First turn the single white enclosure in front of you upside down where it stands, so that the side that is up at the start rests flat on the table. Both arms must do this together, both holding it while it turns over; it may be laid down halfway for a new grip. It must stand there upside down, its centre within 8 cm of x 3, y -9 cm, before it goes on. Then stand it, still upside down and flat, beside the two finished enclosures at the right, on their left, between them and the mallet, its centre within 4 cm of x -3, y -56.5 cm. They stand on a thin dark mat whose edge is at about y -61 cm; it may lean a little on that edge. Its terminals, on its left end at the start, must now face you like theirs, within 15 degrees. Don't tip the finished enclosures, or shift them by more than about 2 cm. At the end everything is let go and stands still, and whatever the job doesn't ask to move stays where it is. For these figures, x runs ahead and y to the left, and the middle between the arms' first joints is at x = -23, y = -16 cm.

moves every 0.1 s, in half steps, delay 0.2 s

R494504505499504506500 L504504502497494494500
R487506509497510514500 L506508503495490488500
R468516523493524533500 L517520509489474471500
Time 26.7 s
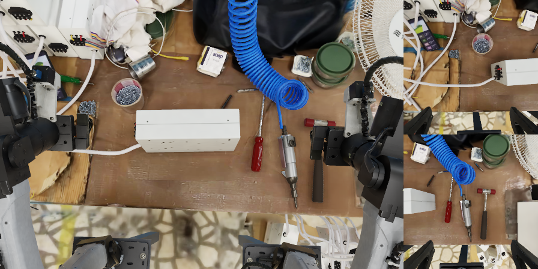C576 R569659291503588548600499496093 L434659299504589546600498494093

R449522535488534549500 L527530514482460453500
R431528540482544564500 L539538515475448440500
R421526541478554570500 L545544514468440433500
R415526536470560573500 L549546510462434429500
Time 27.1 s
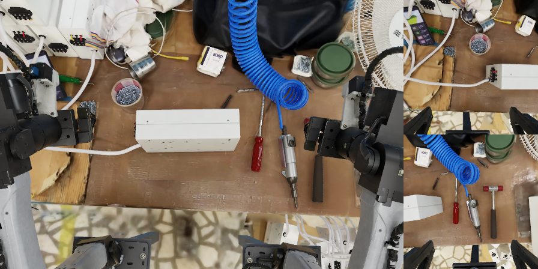C576 R566663295497590544598511484093 L435661301509590543599487506093

R410526530464564573500 L549546506455430428500
R410528526458566572500 L550546502449430428500
R409528520454566568500 L550544500445428429500
R411528516448566565500 L550542498440430431500
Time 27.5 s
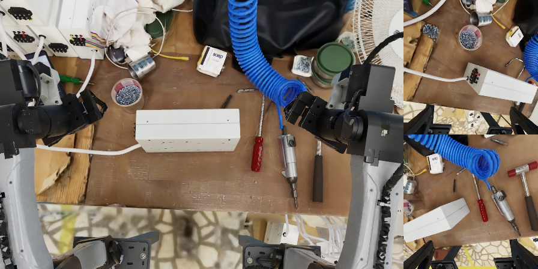C576 R555668302479591535582536456093 L441668305526590534584461538093

R411528514443566561500 L550540498436432431500
R413530512439564556500 L550540498432434434500
R412532508436562552500 L550540496428436434500
R416536505434560548500 L552542493424440434500
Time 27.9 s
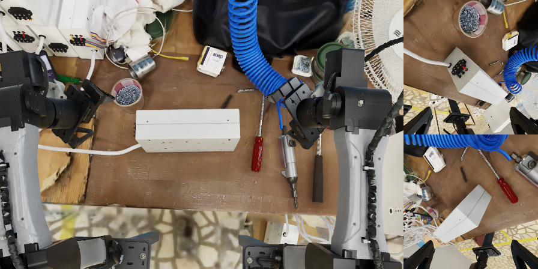C576 R543675306462590523552541425093 L447675307544587523552454572093

R418538503432560544500 L552540493422444433500
R428546500435552538500 L549544492424452432500
R433558496437546532500 L549542492426458434500
R451554490450532523500 L541534490441472443500
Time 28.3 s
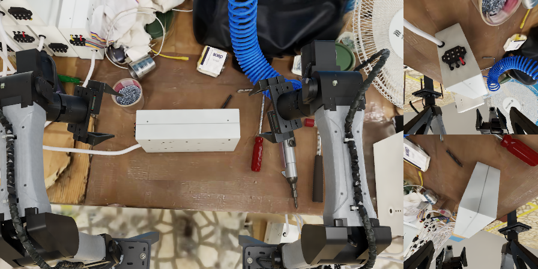C576 R531681309449585510521523405093 L453683309563576511519471594093

R467546491463522517500 L535522491456482452500
R479524492477512512500 L525506490473488466500
R485512491485506509500 L517494486480492476500
R487506491489504507500 L511490487484494483500
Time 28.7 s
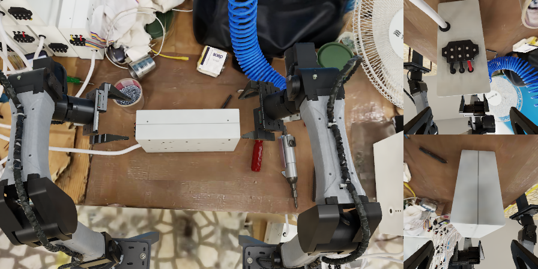C576 R526689309442581501504504400093 L457691310579562502503493600093

R489506489488502505500 L509490487485494487500
R491506487488500505500 L507492487485494489500
R491506485488500505500 L507494485485494489500
R491506485488500505500 L505496486485496491500
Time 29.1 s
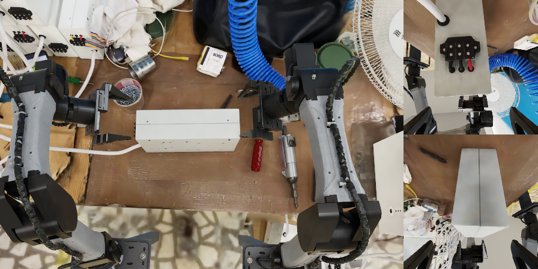C576 R525690310441581502501504400093 L458691310581558503501494600093

R493506485490500503500 L505498488487498493500
R495504488492500501500 L503498492492498497500
R499502492 L502500496
hold
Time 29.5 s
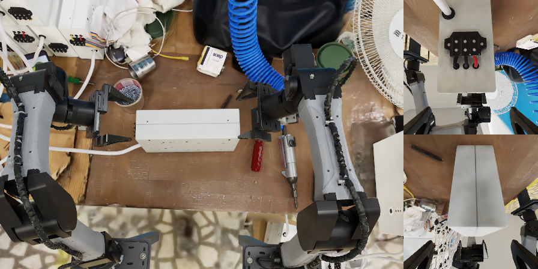C576 R524690309439579499501500400093 L459690308583555501499499600093

hold
hold
hold
hold
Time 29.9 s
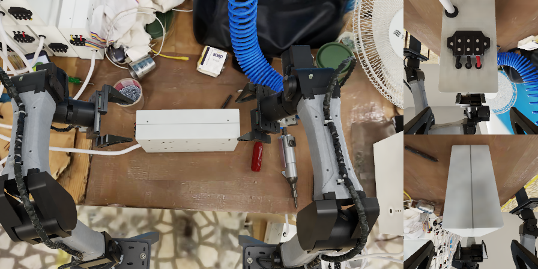C576 R524691308439579498501498400093 L459690308584555501499501600093

R500496502 L498496496
R498494502502498500500 L495494492
R496498502 L499498494502500498500
R494502503 L503502494501500492500
R490514503 L514510497505502486500
R486524503502498504500 L520516500506502479500
R484538503503498506500 L522526504508502477500
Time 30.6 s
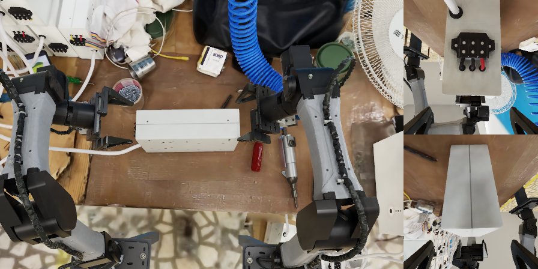C576 R523691308439579497502498400093 L459691307585553500498503600093

R483542508505500510500 L525534510510502477500
R481552512507500511500 L527544514510500481500
R479558514509500515500 L529548513513500483500
R481564518509500515500 L527552514513502487500
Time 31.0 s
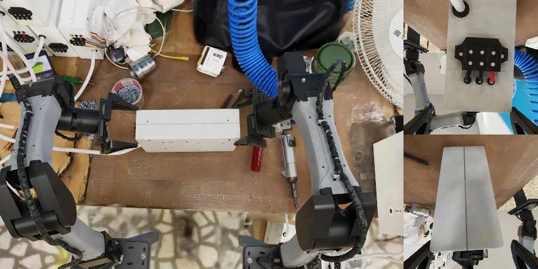C576 R522697306438578494502495400093 L462695305590544500497506600093

R483568518509500513500 L525554514511502491500
R488570519509500511500 L519554514511502493500
R492570519511500511500 L515554513512502495500
R494554519511500509500 L511544513510502497500
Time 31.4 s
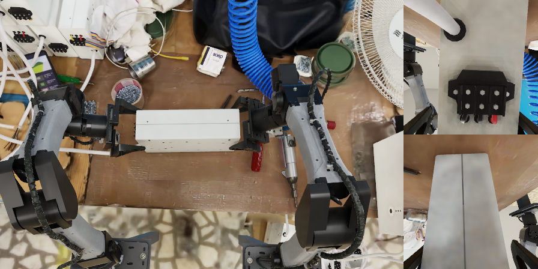C576 R520708306433574494502494400093 L465704305593538501497505600093

R495542516511500507500 L509534511508502499500
R497520516510500505500 L509518511508502499500
R499508516510500503500 L507510509508502499500
R501502514508500503500 L507506507
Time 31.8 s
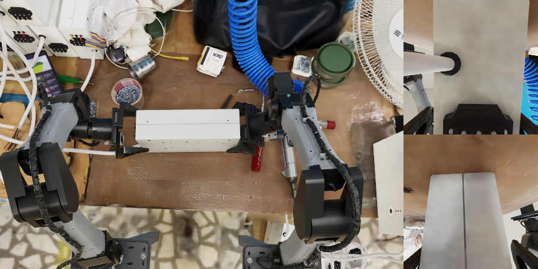C576 R519717306431572495502495400093 L466710306593536502497503600093

R501500510506500501500 L507506505
R501502510506500501495 L508506503502502500495
R501502510506500501495 L508506503502502500495
R501500510506500501492 L506504501502502500492
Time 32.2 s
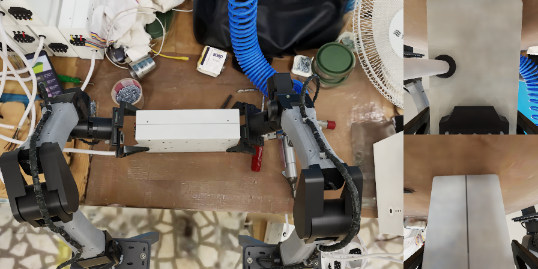C576 R519718307431572495503496400092 L466710307593537502497501600093

R499500508504500502492 L504502502502500500492
R499500506502500502492 L500502502500500500492
R498500504502500502492 L500500500500500500492
R498500502500500502492 L500498500500500500492
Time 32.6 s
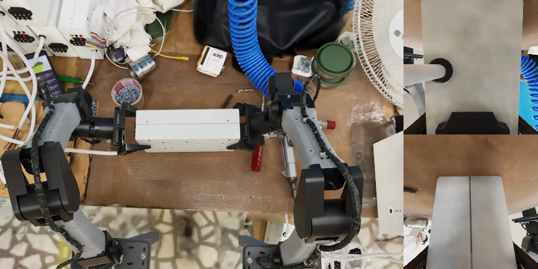C576 R519718307431572497503498400082 L467711307593536502498500600082

R496498500500500502492 L500498500498500500492
R496498500498500500495 L500498498498500500492
R496498500498500502495 L500498498498500500495
R496498500498500502506 L500498498498500500495
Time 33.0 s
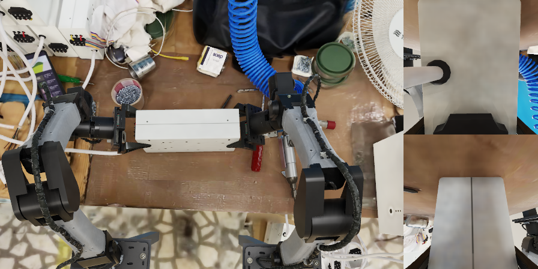C576 R519718308430572497503499400077 L467711307593536502498499600077

L500498498498500500506
hold
hold
hold
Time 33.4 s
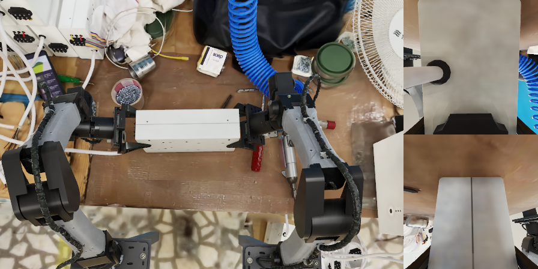C576 R519718308430572497503499400077 L467711307593536502498499600077

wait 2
R496488500 L502488498
R496478500 L502476498
R496462500520504502500 L505462493517502490500
R494448499541506504500 L509446487534504481500
R499444488559504511500 L514442475558506473500
R503440490575498513500 L519440466575508467500
R509440489584486521500 L525442462587510464500
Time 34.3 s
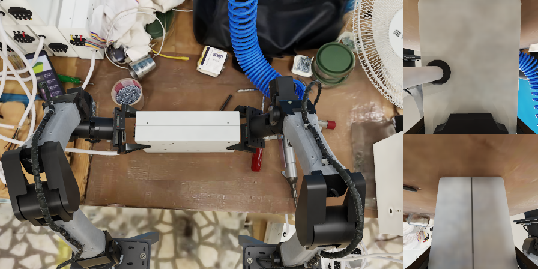C576 R519717306430571503500504400077 L467711306594535502500494600077

R511438487589478526500 L529444461594512468500
R512436481593466530500 L533444459604514471500
R512432475599458529500 L533446459612516476500
R511428471605454527500 L533446461619516481500
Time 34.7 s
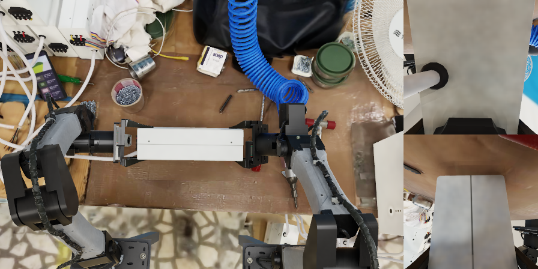C576 R521716299425563520500530405077 L470709298597523503504469595077

R509422463609450525500 L529452465623514487500
R504420459612450520500 L523456470628512491500
R504420455616452518500 L520458472630512494500
R500426452616454514500 L514458475628510497500
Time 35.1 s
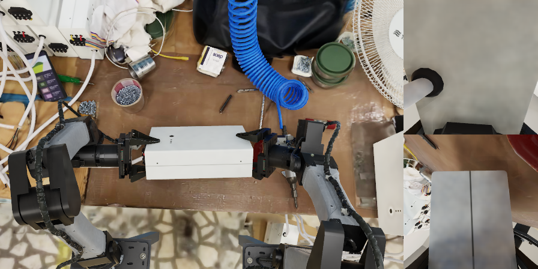C576 R526713295415545528506560420078 L475706289599512501506439579079

R498434452613458510500 L512462477624512499500
R496446456607464505500 L508468481615512502500
R497456462600468501500 L507474485609512502500
R495462470596470496500 L505478490603510503506
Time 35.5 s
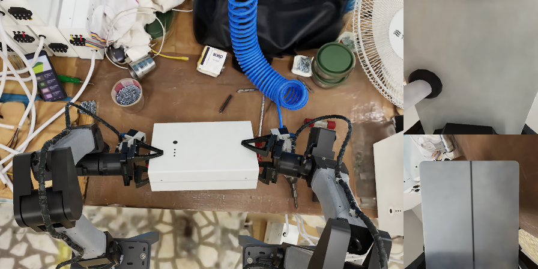C576 R527706290408526528509586450079 L477704284600508501506413548079

R496466474594472492500 L503480492600510501500
R496470474593474490500 L502484496599510501500
R494472472593474488500 L500486500598508499500
R492478473599472483500 L497492508604508499500
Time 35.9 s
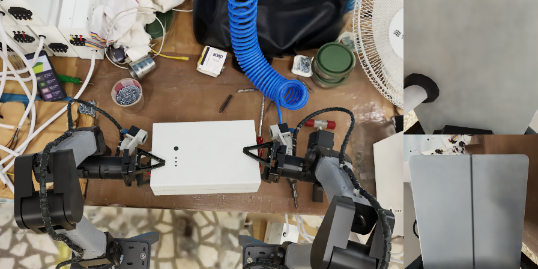C576 R528704288404514525509597480078 L478703281600509497509402519080

R490484473603468481500 L495496512610508496500
R489496485618466471500 L490508527624506495506
R488510495629462464500 L488518541636504494500
R484516505637460462500 L484516552644502495500
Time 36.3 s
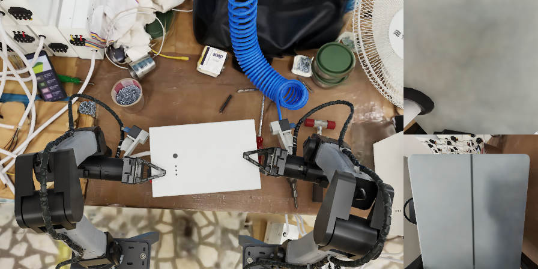C576 R527703288403507523510599513078 L478705278599512492510402486081

R483518510639460458500 L481512556646500495500
R483518512636462454500 L481506554646498499500
R486516519636466454506 L483502556648494499500
R488510525632470454500 L483494558649492501500
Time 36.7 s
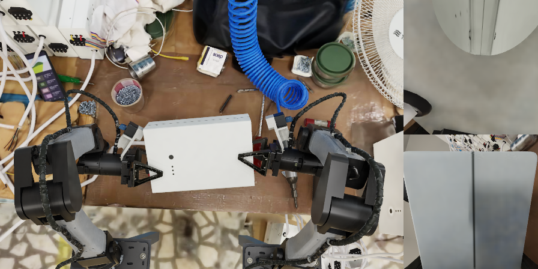C576 R524703292402504518513582555079 L475711283599515496511417445081

R491500533629476456500 L486484564649490501500
R493484539623482465500 L488466563641488500500
R496472541616486472500 L492454563634488498500
R499472532601490479506 L496452549614492496500
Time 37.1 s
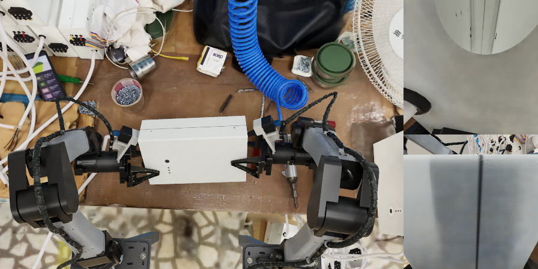C576 R521708293401514508514547587081 L472716289598520505515452413081

R500474522587494484500 L499454538598494493500
R502480518566498492500 L502466526567496488500
R501484516548498498500 L505474516547498484500
R501482516534500503500 L505478514532498481500
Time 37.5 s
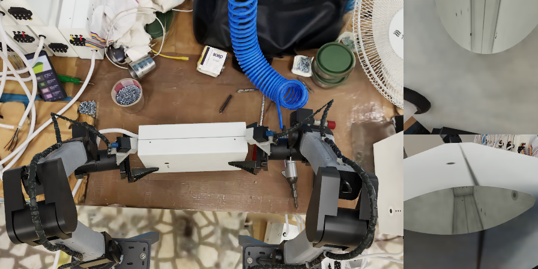C576 R520711295403523508511511599081 L471717293596522516519492402081

R501486514527500506500 L505482510522498480500
R503492512523500508500 L505490506516498478500
R505494514521500510500 L505492506512500477500
R505492512519502510500 L502492504510498477500
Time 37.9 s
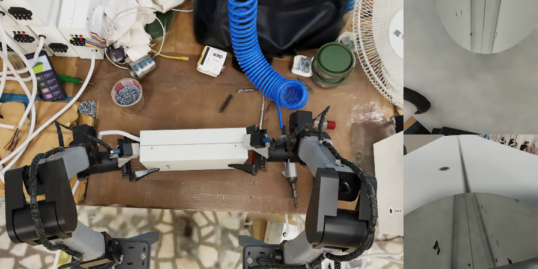C576 R520715295404526509510504599081 L471721293596523519519501402081

R503490508517502511500 L502492498508498475500
R502490502513500507500 L505492490508498475500
R502492498509500507500 L505492488506498475500
R502492498508500505500 L505490486506498475500
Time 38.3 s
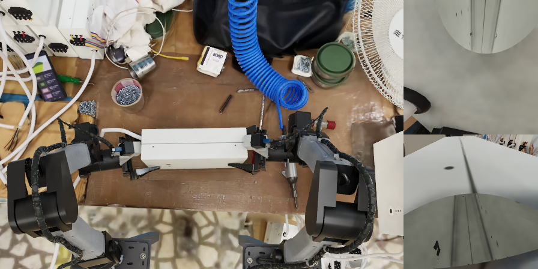C576 R521717296403524510510501599081 L471723295596523518518501402081

R504492496506500503500 L505490484506498475500
R504492496 L505488484506496477500
R504492496 L504488482506496477500
R504492496 L504488482508496477500
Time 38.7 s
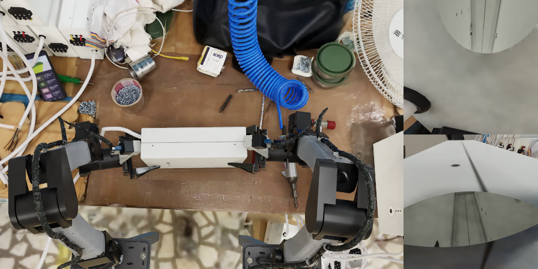C576 R520717296403521510510500599080 L471723295596522517517500402081

R504492496 L505486486508496477500
R501492494 L505486486508496477500
R499492494 L505486486508496477500
R499492494 L503486486506496477500
